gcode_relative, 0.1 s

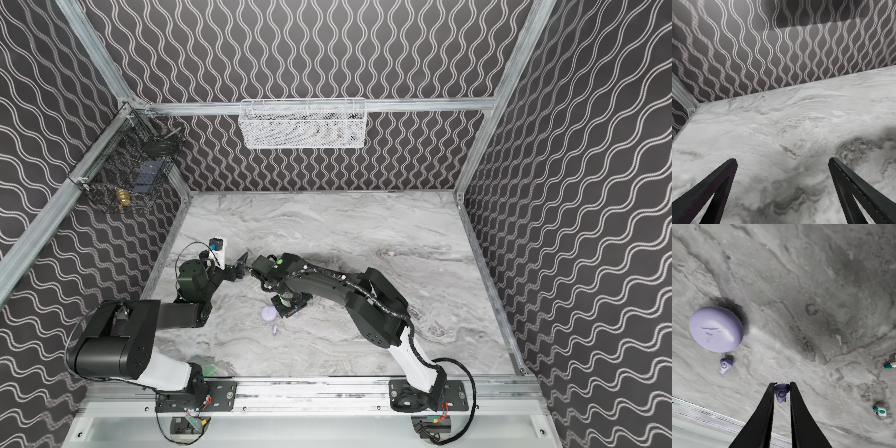R 218 58 47, 2 3 -100, 57 -82 -1, 15. L 386 268 105, 94 -20 -28, -23 -97 -8, 90. Camera -107 -75 875, 62 1 -79, 0 -100 -1

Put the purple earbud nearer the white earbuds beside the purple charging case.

T1 G91 G1 X2.3 Y7.6 Z-2.8 A-0.2 B0.1 C1.8 S0.0
